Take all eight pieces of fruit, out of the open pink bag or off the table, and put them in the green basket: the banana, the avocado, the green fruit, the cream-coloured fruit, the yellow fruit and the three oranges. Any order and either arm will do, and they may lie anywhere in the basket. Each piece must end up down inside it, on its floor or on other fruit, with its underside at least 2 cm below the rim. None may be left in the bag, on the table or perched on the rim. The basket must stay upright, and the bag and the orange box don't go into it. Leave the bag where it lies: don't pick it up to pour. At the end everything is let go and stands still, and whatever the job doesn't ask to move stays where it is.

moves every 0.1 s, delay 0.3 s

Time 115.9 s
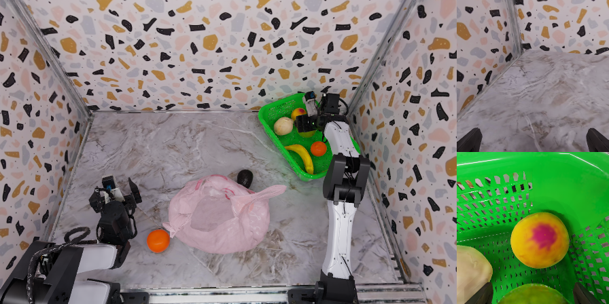C556 R578712439482572567597502523074 L409696354461517591592506538094

R501504498
R500504498
R501504498
R501504498
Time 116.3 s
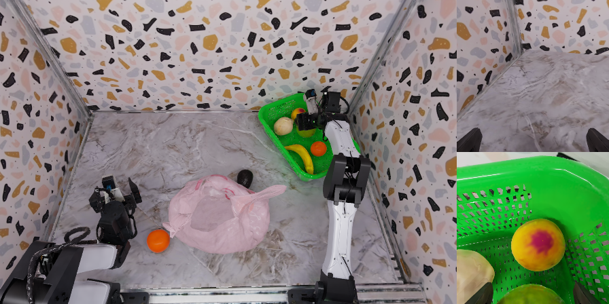C556 R578710439483571568597502523074 L409696354461517591592506538094

R501504498
R501504498
R501504498
R501503499
R500503499
R500494495
R500485490
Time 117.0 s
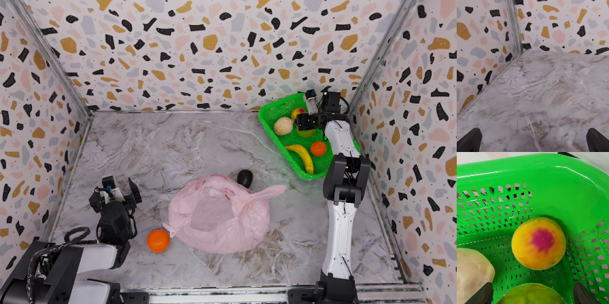C556 R578710439483572567597502523074 L409696354461517591592506538094

R493470475498501500500
R487457462497502499500
R476453449496503499500
R466455443495503498500
R458471436491505499500
R456485434488506499500
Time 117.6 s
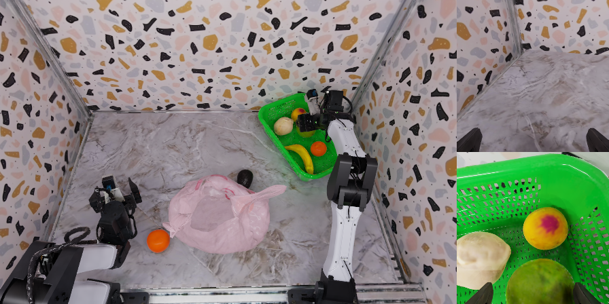C556 R577702431483574565597502523074 L409696354461517591592506538094

R457500431485508499508
R459506429483509498508
R460511428483510497509
R461513428483511497506
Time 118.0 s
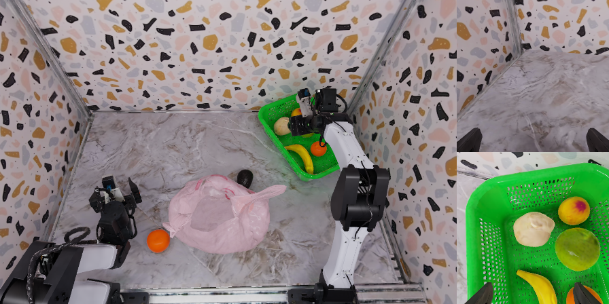C556 R562687411485577562597501522076 L409696354461517591592506538094

R461517427483512497506
R463520427483512497500
R464524427483512496500
R465525427484512496500
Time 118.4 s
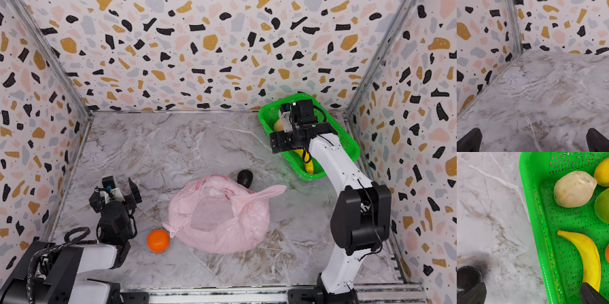C556 R545686390489585551598501519087 L409696354461517591592506538094

R466527429485512495500
R468528431486513495500
R474527441489512496500
R481526449491512496500
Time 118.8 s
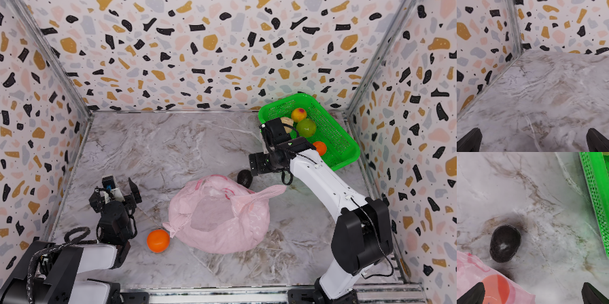C556 R529690368492592539599502515089 L409696354461517591592506538094

R490524462493511496500
R494522472495510496500
R499520482497508496500
R503521488498506496500
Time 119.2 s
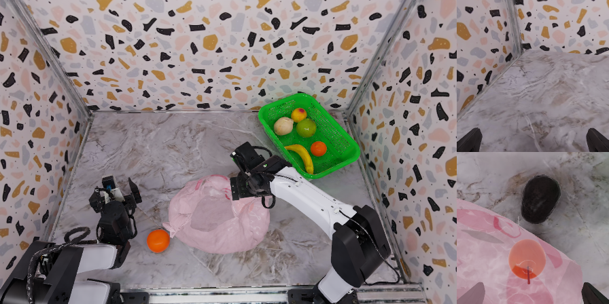C556 R516696349496595530599501511089 L409696354461517591592506538094

R505517494499505496500
R506514497499504497500
R505511499500503497500
R505511498499502497500
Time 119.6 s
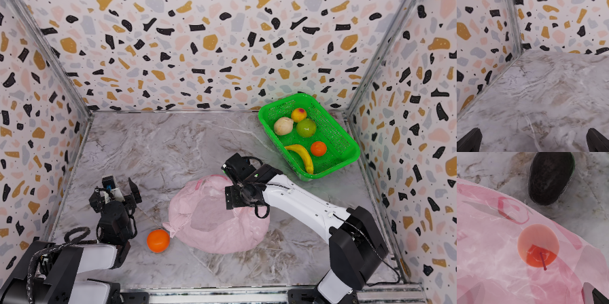C556 R514700344498596527600501506089 L409696354461517591592506538094

R506511498499502496500
R506511498499502496500
R505510498499502496500
R504508498499501497500
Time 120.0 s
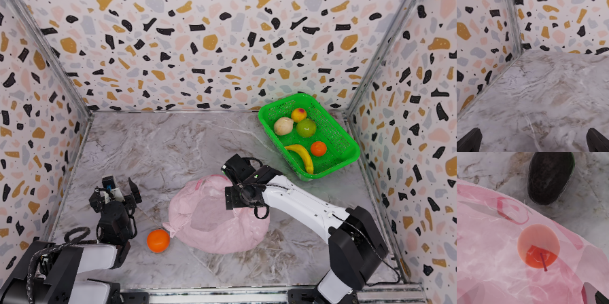C556 R514700344498596528600501505089 L409696354461517591592506538094

R502506499
R501505499
R500503500
hold
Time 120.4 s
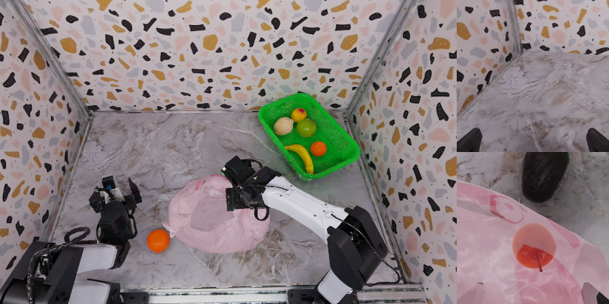C556 R515701343500596528600499503089 L409696354461517591592506538094

hold
hold
hold
R499510503
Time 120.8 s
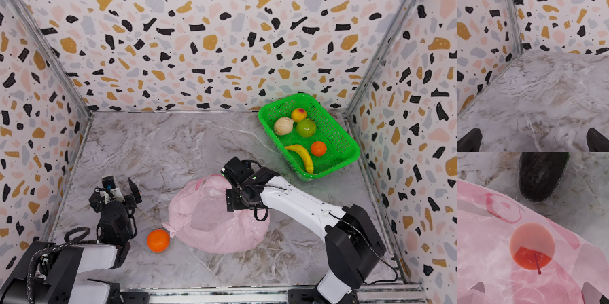C556 R515703343502596527600498503089 L409696354461517591592506538094

R499520506
R499535509
R499543513
R497539514
R497530517502500503500
R496519516503500504500
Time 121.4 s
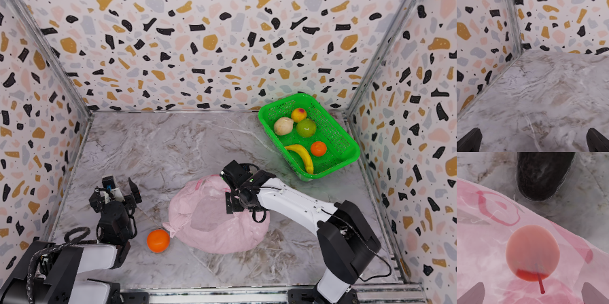C556 R515712343503597525600496503089 L409696354461517591592506538094

R496514514503500503500
R498508509502499503500
R500505506
R501502504
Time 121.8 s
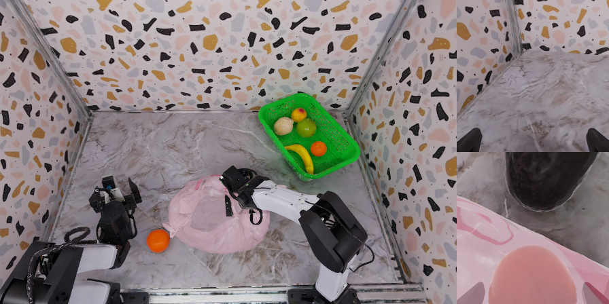C556 R514721346503597526600496503089 L409696354461517591592506538094

R501500503
R501500502
R502501501
R502501501499500500460
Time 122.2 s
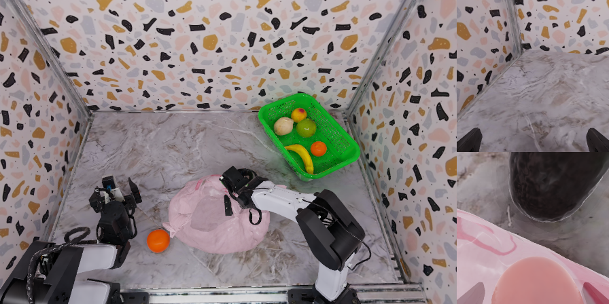C556 R514722348502596527600497503089 L409696354461517591592506538094

R501501500499500500460
R499500499499500500460
R499500499499500500460
R500500499500500500460
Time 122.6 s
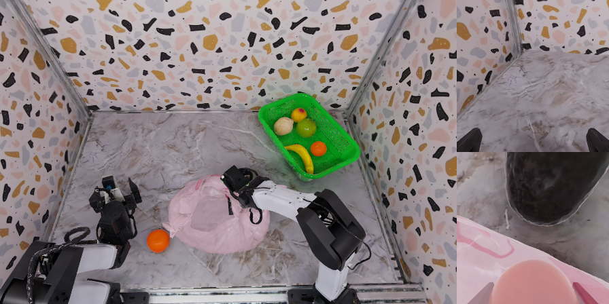C556 R514722348502596527600498503062 L409696354461517591592506538094

R500500500500500500460
hold
hold
hold
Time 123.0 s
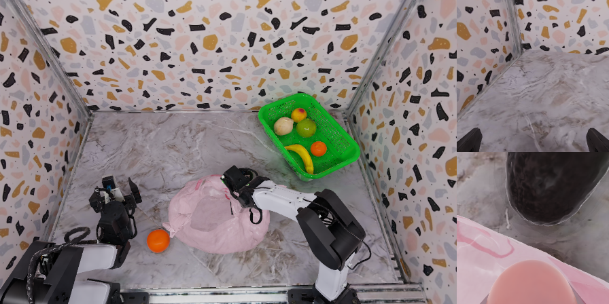C556 R514722348501596527600498503054 L409696354461517591592506538094

hold
R501489502
R502479504
R508455511502498501490
R512434518505496502490
R524418526508493504490
R533413529510490504490
R546423532510486504490
R553435532510484503490
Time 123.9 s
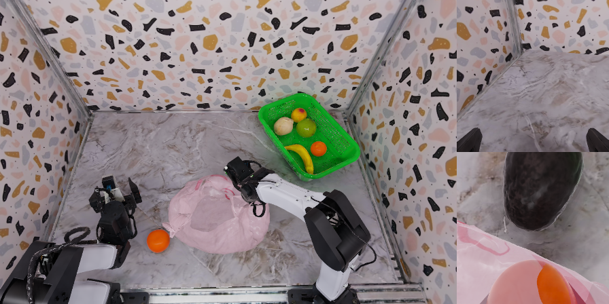C556 R517712352501596528600498504054 L409696354461517591592506538094

R557449535511481503490
R557456539513478503490
R556468546516476504490
R553477551518475505490
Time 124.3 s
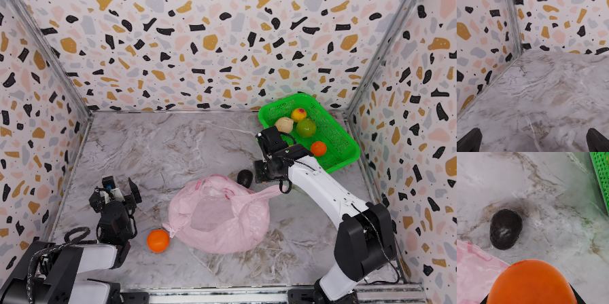C556 R533691365494593537599502510054 L409696354461517591592506538094

R545498559518475506490
R537514566519475506490
R522530568519475506490
R512535570521476506490
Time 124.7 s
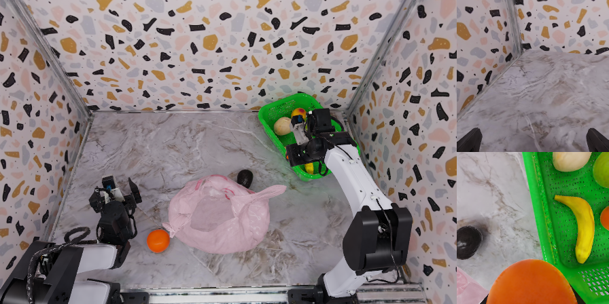C556 R557684378485588545597504524054 L409696354461517591592506538094

R497536569522479505490
R488535567522482505490
R482526558520486504490
R480518553518489503490
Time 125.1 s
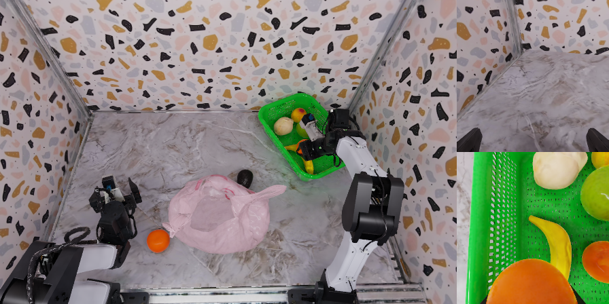C556 R568704397470583548590508543054 L409696354461517591592506538094

R481507543515493502490
R480511533510495502490
R481512522506496502490
R484514516503498502490
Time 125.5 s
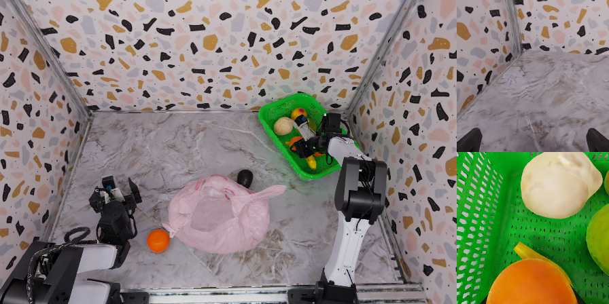C556 R566715412463575555585504552054 L409696354461517591592506538094

R490512510
R493510506
R496509504500500501519
R496508503499501500519
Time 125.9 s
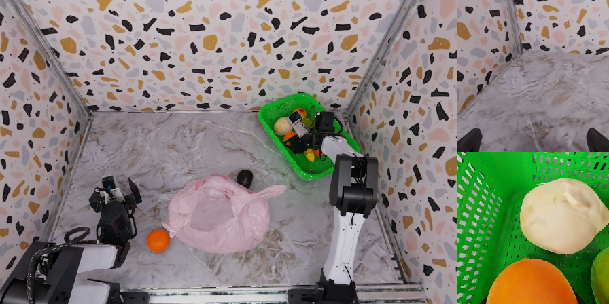C556 R562716417461571558583501555054 L409696354461517591592506538094

R497508502499501500517
R497507502
R497505501
R497504500
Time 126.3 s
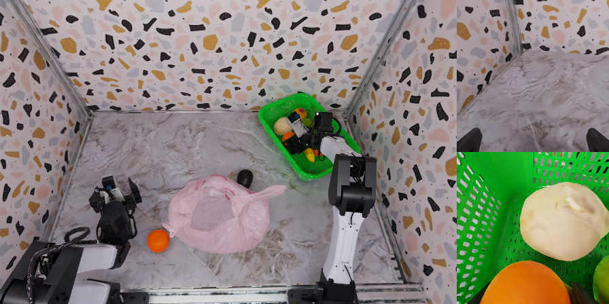C556 R561717417460571558583501555071 L409696354461517591592506538094

R497503499
R498502499
R498502498
R498502498
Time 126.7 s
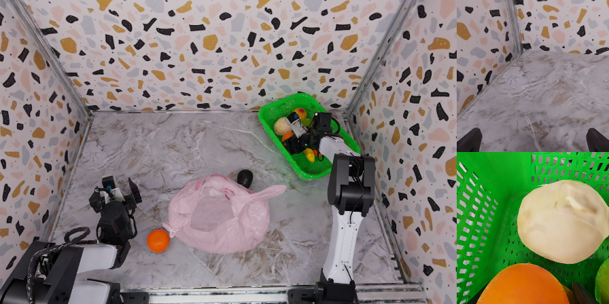C556 R561718418461571559584501555072 L409696354461517591592506538094

R499502498
R499502498
R499502498
R499502498
R499501498
R499502498
R499501498
R499501498
R499502498
R499501498
R499501498
R499501498
R500501499
R500501499
R500501499
R499501499
R500501499
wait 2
R502490496
R504478494
R507457488498503500500
R511435483496506500500
R512412480495513499500
R512392483497518497500
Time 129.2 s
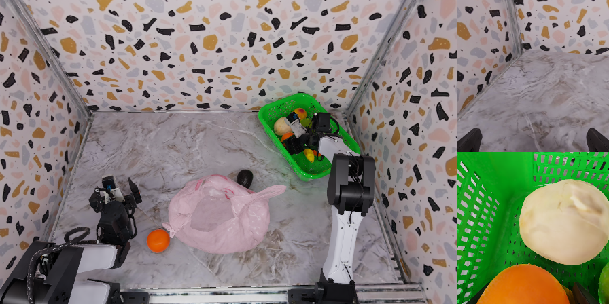C556 R560718417461572557584502555072 L409696354461517591592506538094

R504385482498522495500
R494389477498524494500
R475417464495526494508
R464442455492528494508
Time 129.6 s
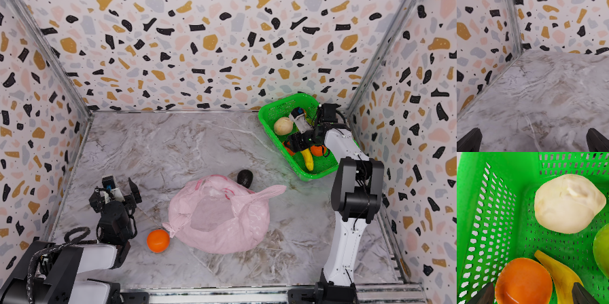C556 R562703409466580549589510545072 L409696354461517591592506538094

R457469451490531494509
R456486451490534494505
R458500453491536493500
R461505458493536493500
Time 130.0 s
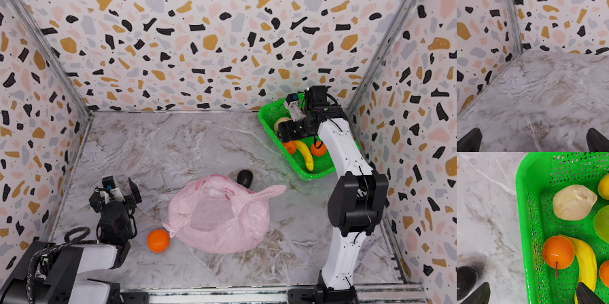C556 R546683396481588544597509524082 L409696354461517591592506538094

R464506463497535494500
R465510468499534495500
R471515475500529496500
R476519482501525497500
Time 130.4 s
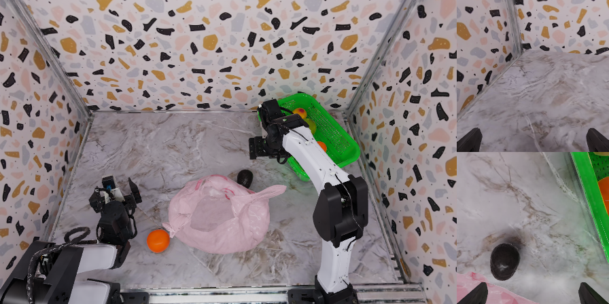C556 R529690380496595530600504501084 L409696354461517591592506538094

R486516491503520498500
R491511499506515499500
R496504507508511499500
R498501514510508500500
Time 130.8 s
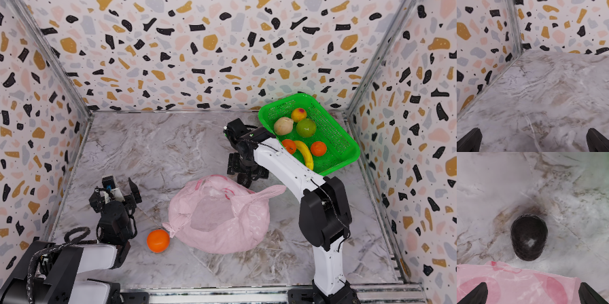C556 R516699367507598520598497480084 L409696354461517591592506538094

R498496517510505501500
R499493518510503501500
R500489518510502501500
R500488518510501501500
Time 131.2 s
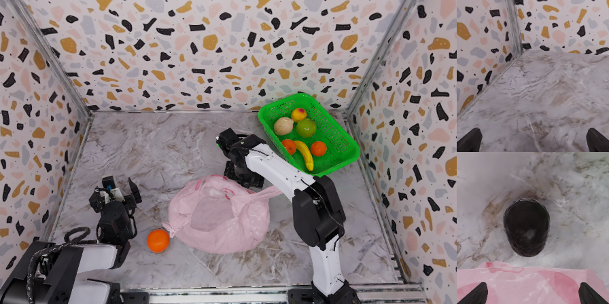C556 R515705363511598516595494470084 L409696354461517591592506538094

R500488518510501501500
R500488517510501501500
R500489515509501501500
R501490511507501501500
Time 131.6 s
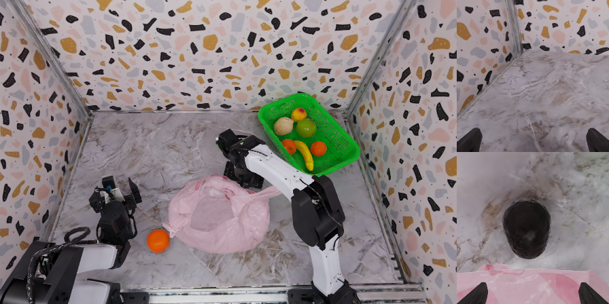C556 R515705364511598517595495469084 L409696354461517591592506538094

R501491506505501500500
R501492503503500501500
R500492501
R500493500
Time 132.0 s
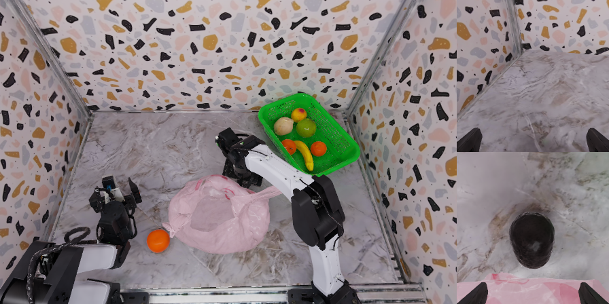C556 R514705367512597523595496469084 L409696354461517591592506538094

R499495499
R500498499
hold
hold
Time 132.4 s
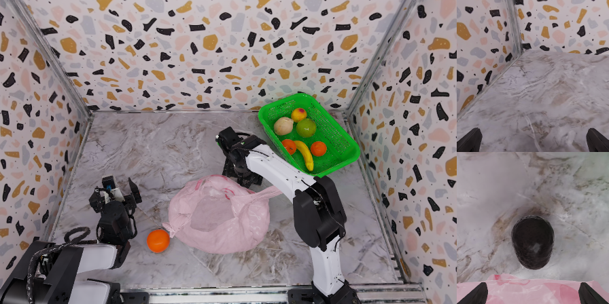C556 R514703367511596525595498469084 L409696354461517591592506538094

hold
R501511502499501500500
R502522506499503500500
R504536511499504500500
R505548516499506500500
R505552517499505499500
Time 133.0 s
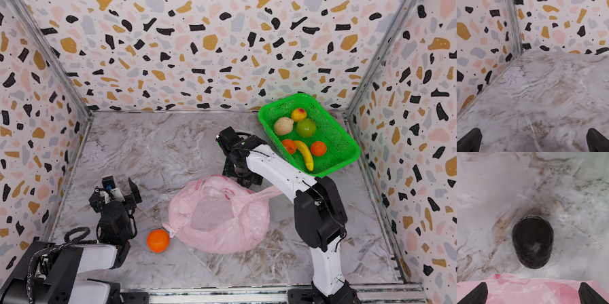C556 R515703367511596525595498468084 L409696354461517591592506538094

R504550515499503499500
R502538512
R501529511
R500521509
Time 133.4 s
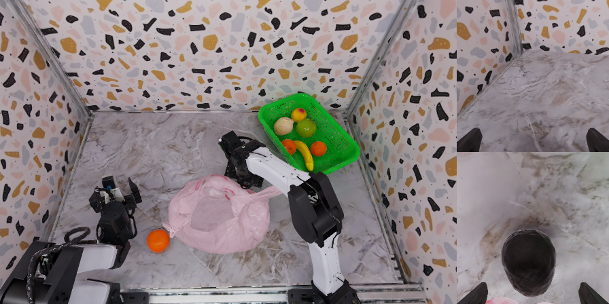C556 R516713370512596525594498465084 L409696354461517591592506538094

R501519505
R502517502
R503517501497501498500
R503517500497501498500
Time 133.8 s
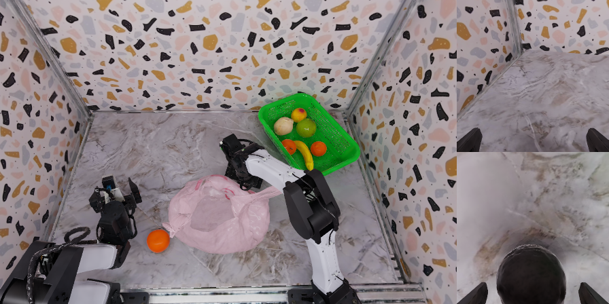C556 R516718373510596527593500464084 L409696354461517591592506538094

R503517500497501498500
R503513500497500498460
R502507501499500499460
R500501502500500500460
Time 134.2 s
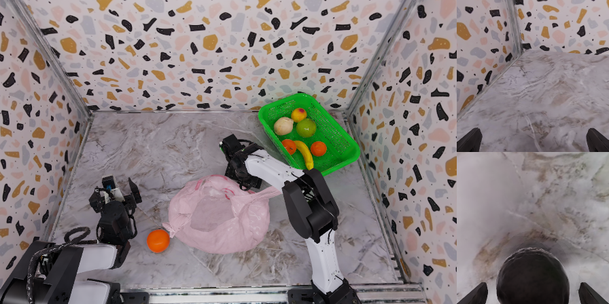C556 R516720373511596526593499464084 L409696354461517591592506538094

R500499501500500500460
R500499501500500500460
R500499501500500500460
hold
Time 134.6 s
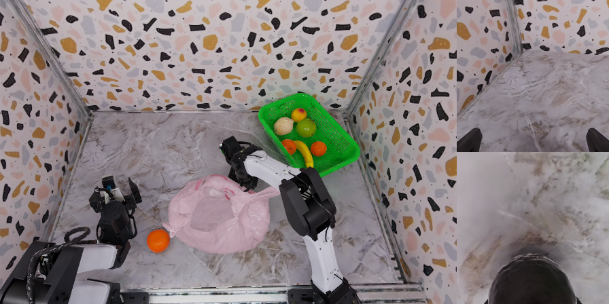C556 R517722373512596524593497464048 L409696354461517591592506538094

hold
hold
hold
hold
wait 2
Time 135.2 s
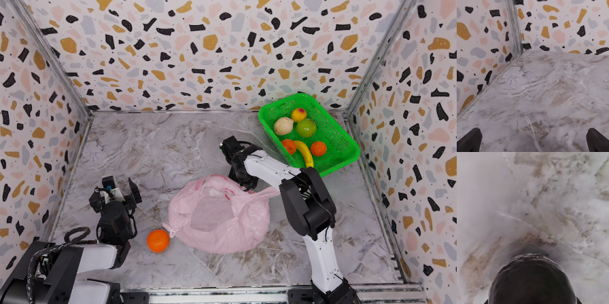C556 R517722373512596524593497463048 L409696354461517591592506538094

R502491504
R505483508
R512464516500497500490
R518451520499494500490
R529440520497488500490
R536436517495483499490
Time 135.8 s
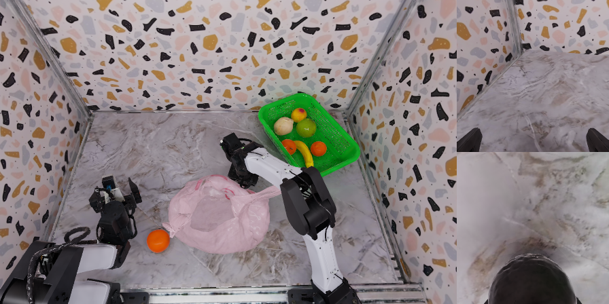C556 R517719376512596525593498463048 L409696354461517591592506538094

R549444509492477498490
R557453504491473498490
R567475497490470498490
R571488494490468499490
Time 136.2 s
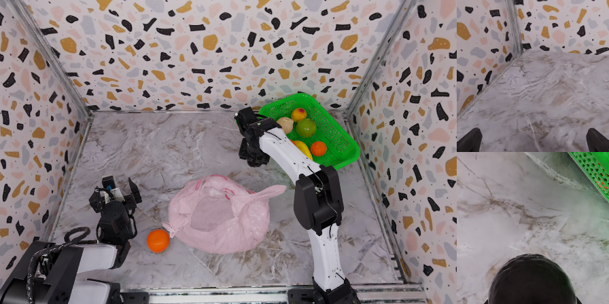C556 R529696388509595529596500473048 L409696354461517591592506538094

R570502492491466500490
R567508494494465501490
R562519495496465502490
R558527497497466503490
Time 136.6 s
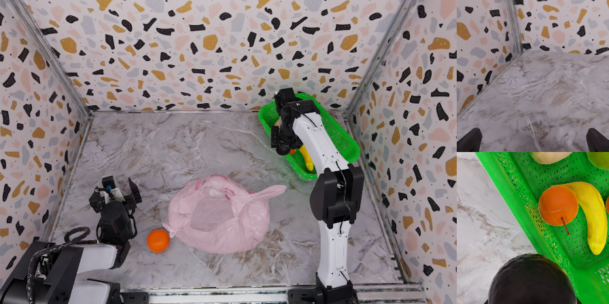C556 R551691391506597523600495492048 L409696354461517591592506538094

R550534503499470503490
R543540507500473503490
R529544507500478503490
R518542507500482504490
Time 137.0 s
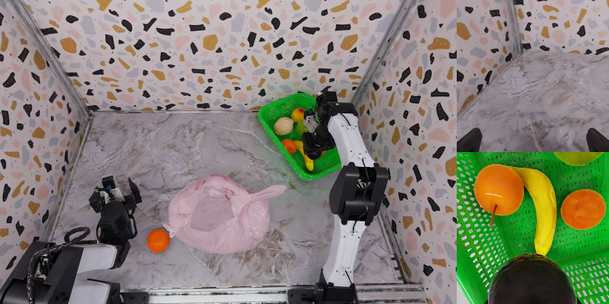C556 R580698390501599517598495521048 L409696354461517591592506538094

R507533507501488504490
R500527508502492504490
R495521505502495504490
R494519504502497504490
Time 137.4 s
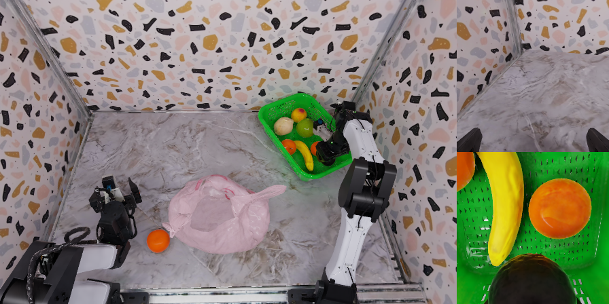C556 R591711391499599513593496536048 L409696354461517591592506538094

R493514502502498504490
R493510501501498504490
R493506500501499504519
R493505500501499504519
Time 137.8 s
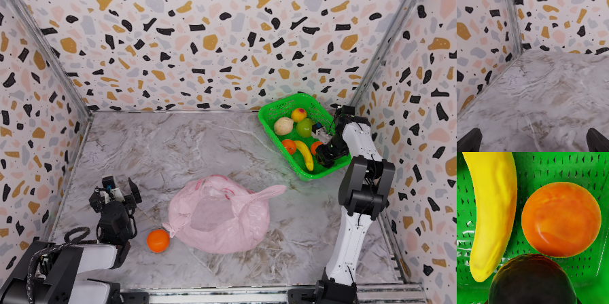C556 R591716392498599515592496539048 L409696354461517591592506538094

R493505500501499504517
R493505499500499504500
R494503498500499504500
R496501499
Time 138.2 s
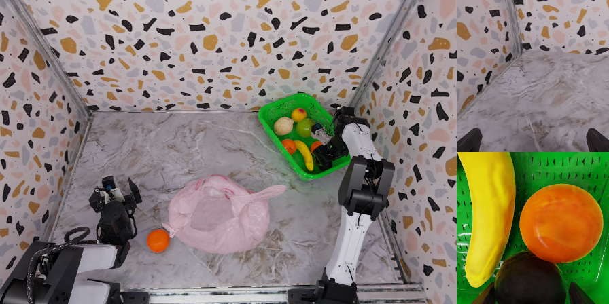C556 R591717392498599515592495540066 L409696354461517591592506538094

R497501499
hold
hold
hold
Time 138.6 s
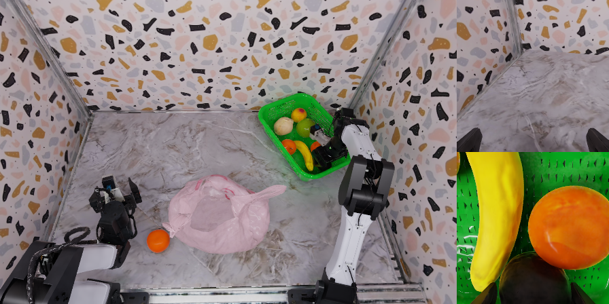C556 R589718392495599515591498541066 L409696354461517591592506538094

hold
R500488499 L498500499
R499478497 L496499499500499500500
R489456490500498500500 L491498497500497500500
R480434485502496500500 L486498496500495500500
R463419477504493501500 L480497494500493500500
